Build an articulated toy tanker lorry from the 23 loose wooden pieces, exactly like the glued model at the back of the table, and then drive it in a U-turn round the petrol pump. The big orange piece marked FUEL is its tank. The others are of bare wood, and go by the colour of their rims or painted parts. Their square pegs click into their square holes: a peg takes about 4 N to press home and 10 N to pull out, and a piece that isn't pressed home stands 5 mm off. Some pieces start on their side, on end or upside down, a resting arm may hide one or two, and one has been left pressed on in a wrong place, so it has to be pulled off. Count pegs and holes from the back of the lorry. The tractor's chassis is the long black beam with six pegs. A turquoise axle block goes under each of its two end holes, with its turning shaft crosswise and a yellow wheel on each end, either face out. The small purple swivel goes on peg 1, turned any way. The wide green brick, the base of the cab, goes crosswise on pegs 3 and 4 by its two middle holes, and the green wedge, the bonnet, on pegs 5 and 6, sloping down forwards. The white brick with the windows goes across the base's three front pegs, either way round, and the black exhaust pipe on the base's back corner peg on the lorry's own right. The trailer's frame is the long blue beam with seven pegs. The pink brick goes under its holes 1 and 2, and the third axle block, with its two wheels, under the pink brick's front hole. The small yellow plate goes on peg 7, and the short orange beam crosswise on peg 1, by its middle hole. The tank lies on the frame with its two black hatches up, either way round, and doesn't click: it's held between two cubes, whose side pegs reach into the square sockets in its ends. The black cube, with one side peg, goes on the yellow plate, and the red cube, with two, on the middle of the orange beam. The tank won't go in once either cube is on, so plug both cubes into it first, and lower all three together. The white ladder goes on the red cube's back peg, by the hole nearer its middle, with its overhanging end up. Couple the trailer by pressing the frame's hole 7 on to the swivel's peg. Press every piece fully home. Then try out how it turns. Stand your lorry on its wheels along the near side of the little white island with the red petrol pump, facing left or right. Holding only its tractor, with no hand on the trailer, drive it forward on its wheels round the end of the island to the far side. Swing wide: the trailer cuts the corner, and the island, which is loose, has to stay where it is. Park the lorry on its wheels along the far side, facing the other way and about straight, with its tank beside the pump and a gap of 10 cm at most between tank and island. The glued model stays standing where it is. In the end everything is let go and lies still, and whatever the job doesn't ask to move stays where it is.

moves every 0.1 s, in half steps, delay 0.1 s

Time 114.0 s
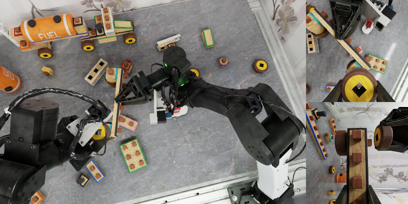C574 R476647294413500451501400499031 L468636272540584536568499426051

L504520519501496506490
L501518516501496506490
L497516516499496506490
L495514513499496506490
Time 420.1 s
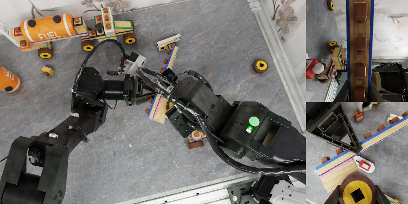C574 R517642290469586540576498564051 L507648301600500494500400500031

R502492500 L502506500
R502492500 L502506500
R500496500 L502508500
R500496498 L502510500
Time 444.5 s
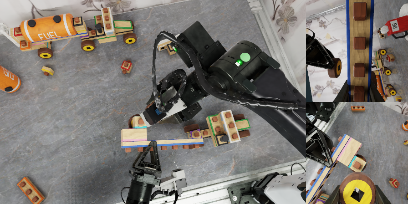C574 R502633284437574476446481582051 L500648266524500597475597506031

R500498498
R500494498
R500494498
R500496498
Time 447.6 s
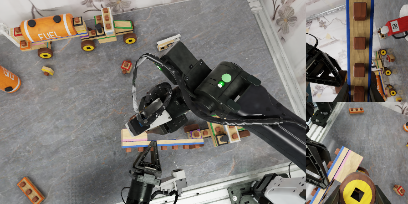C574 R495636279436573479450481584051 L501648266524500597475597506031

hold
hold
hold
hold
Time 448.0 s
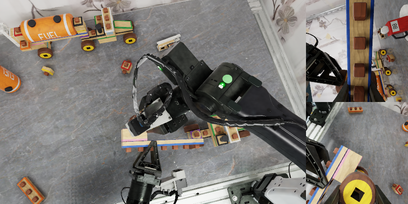C574 R495636279435574480450479584051 L501648266524500597475597506031

R500498500
R498498502
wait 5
R497496503
R497496503
R498498502
hold
R500506500
R500506500
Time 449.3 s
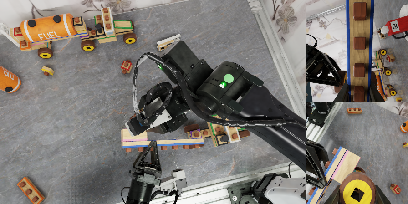C574 R494635279435573480450478584051 L501648266525500597475597506031

R500504500
R500504500
R500504502
hold
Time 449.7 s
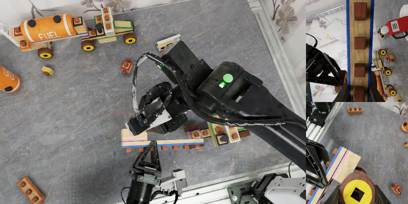C574 R494636279435573480450479584051 L501648266525500597475597506031

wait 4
R500498498
R500500498
R498502498
R498504500
R498506500
R498506500498500500490
R498508500
R498510500
R498512500498500498490
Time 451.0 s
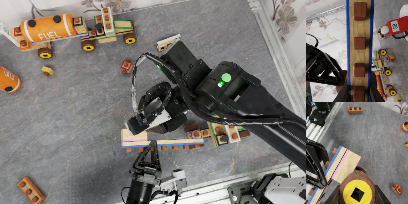C574 R494636279436574479450480584051 L501648266525500597475597506031

R496512499
R496516501
R496514501
R496514499
R498512500
R498512500
R498512500
R498512502
R498512502
R498512500
R498512500
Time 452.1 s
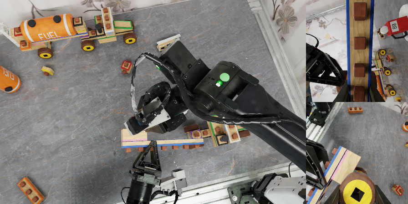C574 R494637279436574479450480584051 L500648266524500597475597506031

R500510500
R500508500 L502494498
R500506500 L502494498
R500506500 L502494498
R500506500 L500494500
R502506500 L502494500
R502506500 L502494500
R502506500 L502494498
R502506500 L502494498
R502506500 L502494498
R502506500 L502494500
R502504500 L502494500
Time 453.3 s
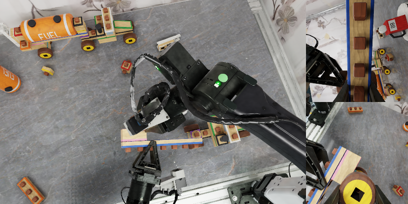C574 R494638279436574479450481584051 L500649266524501597474596506031

R502496500
R502494500
R502494500
R504510501499500496490 L502488498503500497490
R508526502498502491490 L505478497504502493490
R508538502497502487490 L507468497506504489490
R510550502497502485490 L509460498509504486490
R510554500495502485490 L509454498512504484490
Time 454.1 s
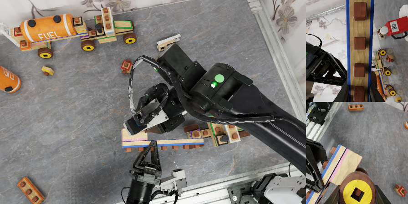C574 R494640279437574479450481584051 L501648266525500597475597506031

R512564501496504481490 L509448496512504482490
R512560501496502481490 L511446496512506482490
R514556501496502481490 L511442496512506480490
R510540500497502485490 L509450498512504482490
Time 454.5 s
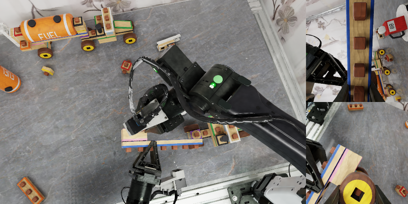C574 R493641280437574479450482585051 L500649266524501597473596505031

R509528498496500489490 L506458499509502486490
R509518498498500491490 L504466499507502487490
R507512497497500493490 L504470499506502489490
R506510499499500494490 L504470501506500489490
R506506499 L502474500506500491490
R504500499499500496490 L502478500504500493490
R502494498500498498490 L502482500503500495490
R502488498500498500490 L500488502
R502484498500498502490 L498492502500498498490
R502486498 L500492502
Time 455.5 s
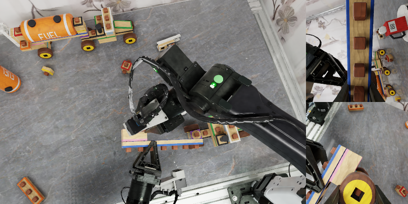C574 R493640279437574479450482585051 L500649266525501597475597506031

R502488500 L500494500
R502488500 L500494502
R502488500 L500494502
R502488500 L498494502
R502488500 L500494502
R502490500 L498496502
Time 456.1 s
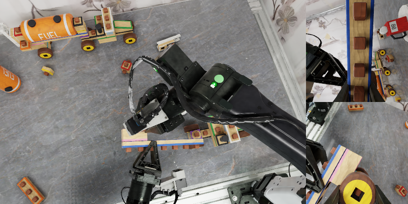C574 R494640279437574479450482585051 L501648266525500597475597506031

R500494500
R500498500
L498504502
L498504502
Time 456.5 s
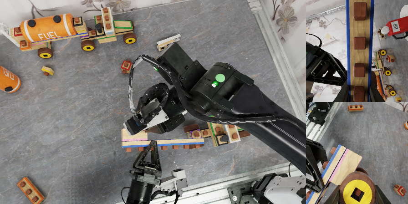C574 R494639279437575479450481584051 L501647266525500597476597506031

L498504500
L498504500
L498504500
L498504502
L498504502
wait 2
R498498498500500500515
R498498498500500500515
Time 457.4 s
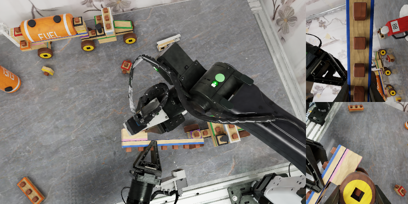C574 R494639279437574479449481584051 L501648266524500597475597506031

R500498498500500500514
R500494500 L498504498
R500492500 L498506498
R498492502 L498506500
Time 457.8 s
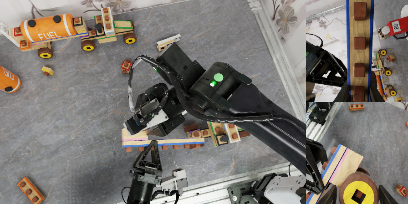C574 R494640279438575478449483584065 L501647266524500597475597506031

R503486503 L496506499
R509480504 L496506499
R517470506 L498506500
R521462507 L498506500
R525460507 L498506500
R525460505 L498506500
